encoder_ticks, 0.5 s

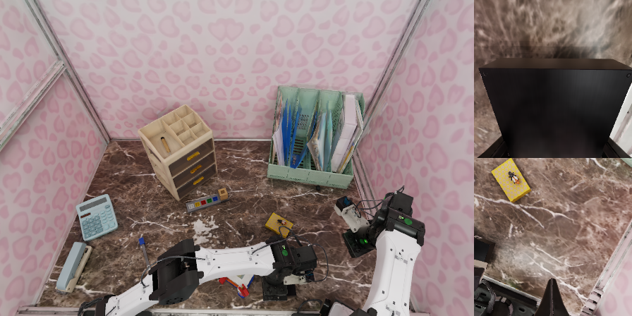R joints -30 64 57 -72 -16 -54, 197 -367 171, 31 14 -94, 41 -91 0, 0. L joints -76 139 117 -69 0 12, 113 -150 32, 0 1 -100, -100 -3 0, 77. Camera -103 -57 912, 63 2 -77, 1 -100 -1
1707,2773,2701,1229,1867,1439,0,1189,3624,3384,1265,2049,2186,77

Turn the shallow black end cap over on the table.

1732,2761,2691,1229,1795,1424,42,1218,3482,3321,1266,2068,2216,63
